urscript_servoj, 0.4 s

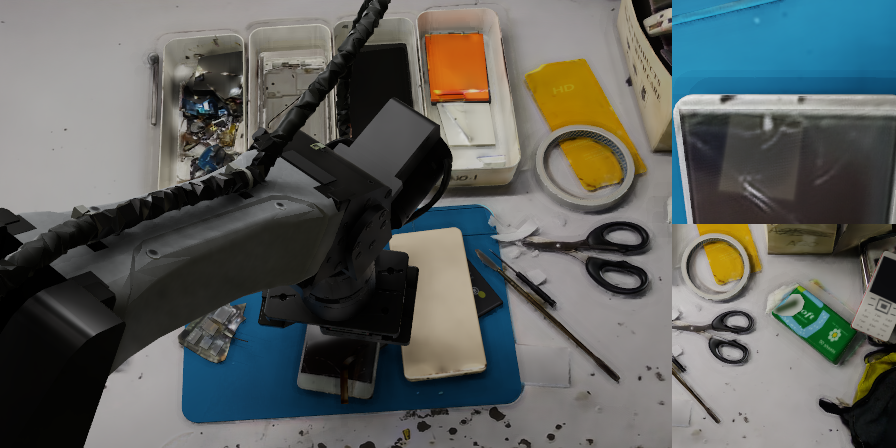R joints -14 76 99 -84 -7 -12, 272 -277 322, 48 0 -87, 0 -100 0, 93. L joints -37 105 64 -44 -4 -29, 274 33 29, 12 -1 -99, -14 -99 -1, 75. Camera -4 5 704, 48 4 -88, 1 -100 -4
servoj([-0.2367, 1.3345, 1.7319, -1.4736, -0.1141, -0.2144]) # right
rq_move(0) # right
servoj([-0.6535, 1.8280, 1.1233, -0.7638, -0.0627, -0.5076]) # left
rq_move(51) # left

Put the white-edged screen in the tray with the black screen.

servoj([-0.6518, 1.8485, 1.1013, -0.7232, -0.0636, -0.5073]) # left
rq_move(52) # left
